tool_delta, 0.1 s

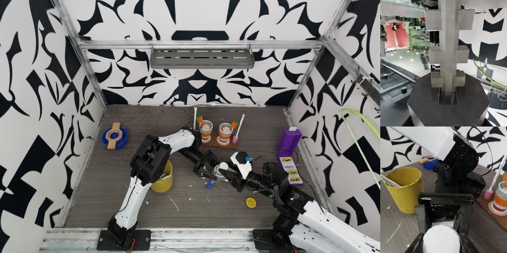R 135 664 353, -79 27 56, 58 1 81, 35. L 121 730 363, 78 8 -62, 63 1 78, 48. Camera 883, 1 77 64, 100 -1 0

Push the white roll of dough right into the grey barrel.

R486500500500495501498 L497502499500499501457
